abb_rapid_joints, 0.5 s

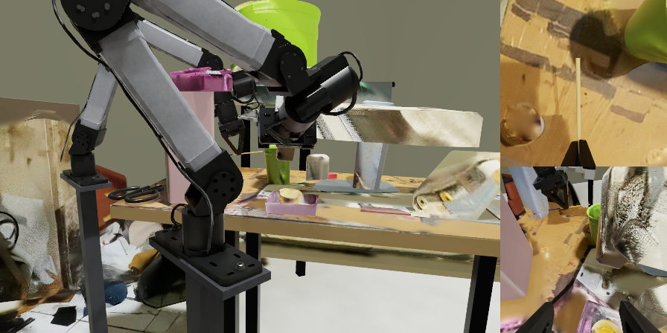R joints -19 56 29 -32 -63 -54, 236 -227 149, 51 77 -38, 83 -56 -3, 57. L joints -35 111 87 -48 -1 -3, 359 66 77, 25 -14 -96, -54 -84 -2, 2. Camera -265 -733 238, 63 75 -20, 77 -64 1
T_ROB_R: MoveAbsJ [-19.0,55.9,29.4,-31.9,-62.7,-54.5], vmax, fine, tool0;
T_ROB_R: g_MoveTo 57.3;
T_ROB_L: MoveAbsJ [-35.2,111.4,86.7,-48.0,-1.0,-2.6], vmax, fine, tool0;
T_ROB_L: g_MoveTo 2.4;

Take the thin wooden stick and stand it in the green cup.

T_ROB_R: MoveAbsJ [0.3,50.8,50.8,-50.1,-41.7,-13.6], vmax, fine, tool0;
T_ROB_R: g_MoveTo 43.5;
T_ROB_L: MoveAbsJ [-36.2,97.7,79.4,-34.6,2.9,2.3], vmax, fine, tool0;
T_ROB_L: g_MoveTo 0.0;
